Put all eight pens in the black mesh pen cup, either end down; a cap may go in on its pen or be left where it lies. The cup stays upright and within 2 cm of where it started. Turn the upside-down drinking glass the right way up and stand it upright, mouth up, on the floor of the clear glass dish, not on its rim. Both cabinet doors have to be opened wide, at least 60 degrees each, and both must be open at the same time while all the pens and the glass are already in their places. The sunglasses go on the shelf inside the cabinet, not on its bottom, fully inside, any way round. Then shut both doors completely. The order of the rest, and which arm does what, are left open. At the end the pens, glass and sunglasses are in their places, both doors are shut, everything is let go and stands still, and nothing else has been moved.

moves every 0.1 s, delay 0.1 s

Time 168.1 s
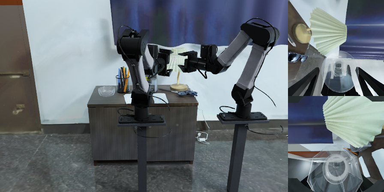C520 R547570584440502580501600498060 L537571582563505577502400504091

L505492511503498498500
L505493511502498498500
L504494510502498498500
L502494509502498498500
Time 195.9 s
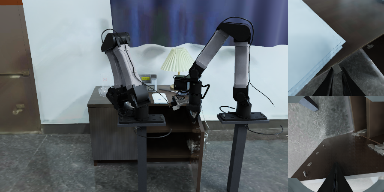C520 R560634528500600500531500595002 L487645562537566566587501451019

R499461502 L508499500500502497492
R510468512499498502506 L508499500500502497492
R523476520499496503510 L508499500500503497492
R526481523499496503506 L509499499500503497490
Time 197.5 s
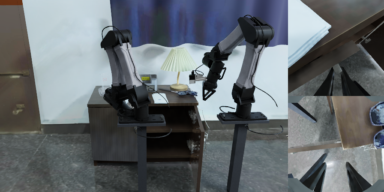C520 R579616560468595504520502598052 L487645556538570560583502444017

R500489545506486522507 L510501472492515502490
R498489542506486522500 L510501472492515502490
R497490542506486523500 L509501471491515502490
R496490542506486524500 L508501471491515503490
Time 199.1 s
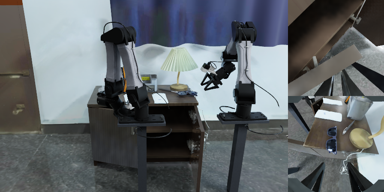C520 R585613596422563503490484598058 L483645542538583540566505425017

R494495494494499512500 L507502475490511502490
R495496495493500510500 L508502477490510501490
R495496495493500509500 L509502479491509500490
R496496495493501508500 L509502480491508499490
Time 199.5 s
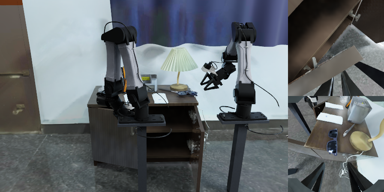C520 R584613596420560501488482598058 L482645540537585538564506423017

R496497495493501508500 L509502481491508499490
R497498495493502506500 L510502481491507499490
R498498496495501504500 L510502481491507499490
R498497498497501502500 L510502481491507499490
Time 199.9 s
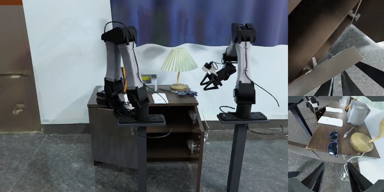C520 R583613595417555499489486598058 L482645540537585537564506423017

L510502481491507499490
L510502482492507498490
L510502482492507498490
L510502483492506498490
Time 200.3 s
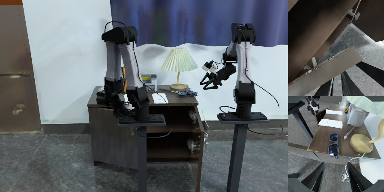C520 R583612594416554499490487599058 L482645540537586536563506423017

L510502483492506498490
L510502483492506498490
R496504499 L511502483492506498507
R492506498 L510502483492506498500
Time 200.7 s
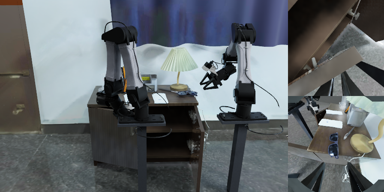C520 R583612594416554499490487599058 L482645540537586536563506422017

R484510496502500500500 L510502483492506498500
R477515494503499500500 L511502483492506497500
R472516494504499500500 L510502485492505497514
R471513499507499500500 L509502487493505497510
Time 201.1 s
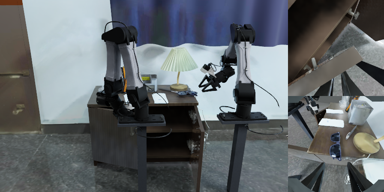C520 R580616592416554497491491599058 L482645539536587535561506421019

R477512503508500500500 L509499491494503496506
R483511506508501500500 L508497496495502494500
R488509508508501501500 L507487494495501494500
R490508507508500501500 L505476491496500494500
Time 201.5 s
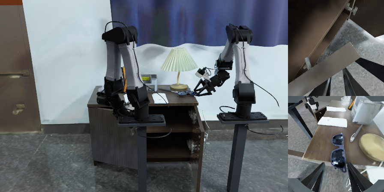C520 R574621590416554497491491599058 L481645538535588531558505419028

R492506505506500501495 L508463489496499494500
R493505502505499501495 L510454489496499493500
R493504500504499501494 L514454488495499491500
R494504499503499501494 L518454489493501491495
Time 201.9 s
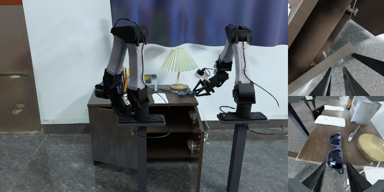C520 R573621592416554500492488599053 L478635539532589532557509418028

R494505498503499501494 L522454490492503491495
R494504498503498501494 L521464491492503491500
R495504498503498500494 L524478499491507495494
R497503500502499500494 L526490505489511498495
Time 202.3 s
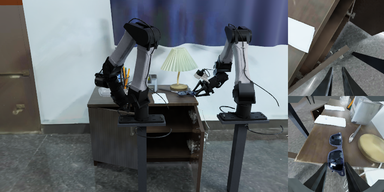C520 R572622592416554500491487599045 L479624540532590530553510416022

R499502500502500500494 L525494514489515503494
R500502499501500500494 L516494520490514508494
R500502499501500500495 L512496522490514511494
R501502499500500499495 L509499524490513512495
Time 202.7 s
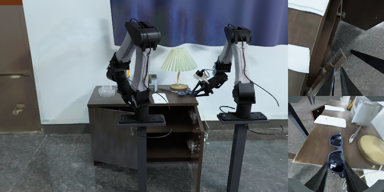C520 R571622592415553500491485598041 L487622546532593516531506405013

R501502499500500499507 L506502523491512512495
R501502499 L504502523492511512495
R501502499 L500501516494506510495
R501502499 L498500510495502507500
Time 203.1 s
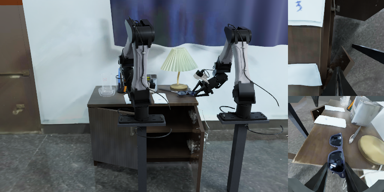C520 R571622592415553501491485598041 L491623553522597505511502401001

R501502499 L496503503496499504500
R501502499 L497506500497498502500
R504499499 L498517500497497501500
R506496499 L499526499497497500500
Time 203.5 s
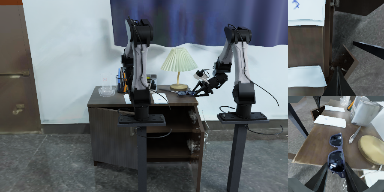C520 R571622592415553501491485598041 L491624556517598503508502400000

R514491500 L500533495496497500500
R521486501 L500532493497497500500
R533481503 L490521492498494504500
R541476507 L480512490497490507500
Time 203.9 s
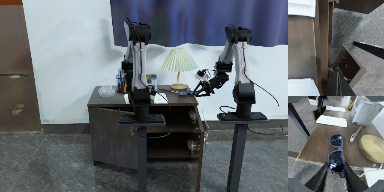C520 R574622591415553500491486599041 L490633555517599502509500400000

R536477504501503496500 L468506484496486511500
R527482496499506494500 L460505478494483513500
R504484481497511491500 L457503476494485511500
R488480474499515488500 L456501478496489509500
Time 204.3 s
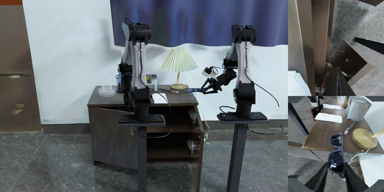C520 R584619592417555504496487599041 L482635553507600502520501402000

R487479486503514489500 L468499483497494506500
R482480496506513491500 L473499484496498504500
R482486499506514493500 L475499486496501502500
R477488489504515493500 L472499487497501500500
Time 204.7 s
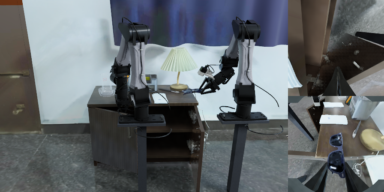C520 R577616581423563510505491599041 L471635549501600502528502404000

R481485497506512495500 L477499490497501500500
R481483502507513497500 L481500490496500499500
R480484502508514497500 L483501488496498499500
R474485492507514497500 L479501486496496499500
